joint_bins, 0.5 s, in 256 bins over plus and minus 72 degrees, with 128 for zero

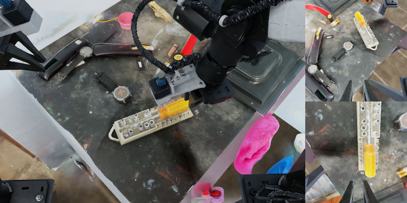R joints 44 84 63 -61 -12 -66, 172 -96 124, -5 23 -97, 94 35 3, 15. L joints 4 82 66 -79 44 96, 225 209 189, -2 -70 -71, -100 1 2, 18. Camera -85 -1 569, 50 -3 -87, -3 -100 2

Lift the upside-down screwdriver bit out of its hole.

140 140 131 131 137 134 40 128 128 128 128 128 128 50
